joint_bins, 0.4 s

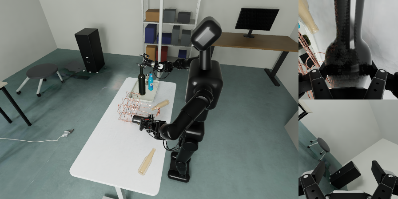R joints 49 -25 42 17 12 27 21, 626 -497 284, 98 -15 13, -19 -54 82, 87. L joints -42 35 -2 -83 52 -5 -5, 352 105 39, 41 -68 -61, 0 67 -74, 71. Camera 101 954 1020, 21 -74 -64, -96 -27 0

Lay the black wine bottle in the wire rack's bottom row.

128 128 128 128 128 128 128 255 120 119 126 149 124 115 124 85
